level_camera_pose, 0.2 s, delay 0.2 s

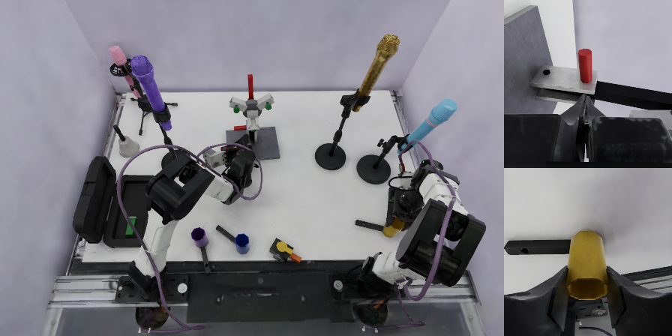R 423 894 332, 2 100 8, 96 0 -27, 41. L -37 850 629, -18 17 97, -2 -99 17, 0. Camera 948, -1 86 51, 100 1 0
R606723333502600508596500473041 L491713407482517597498401517000

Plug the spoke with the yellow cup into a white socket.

R606719333502600508596500473000 L492714401482517597498401517000
